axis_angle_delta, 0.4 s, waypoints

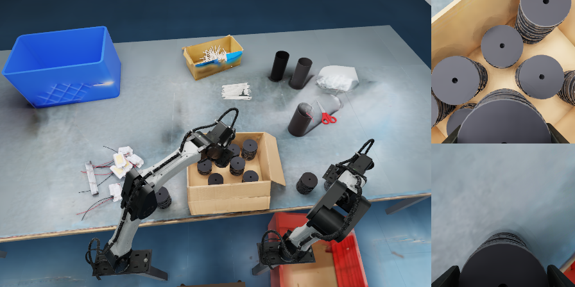R 260 -580 78, 36 -32 -87, -67 -74 0, 78. L 368 -88 152, 35 -29 -89, -64 -77 0, 67. Camera -125 -37 996, 55 -3 -84, -6 -100 0

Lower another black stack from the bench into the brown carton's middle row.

right position: 0.2 -0.2 1.4; rotation: -0.72 -0.69 0.00 1.4; gripper: 2.6
left position: 0.6 -0.7 -5.3; rotation: -0.78 -0.62 0.00 2.2; gripper: 2.6
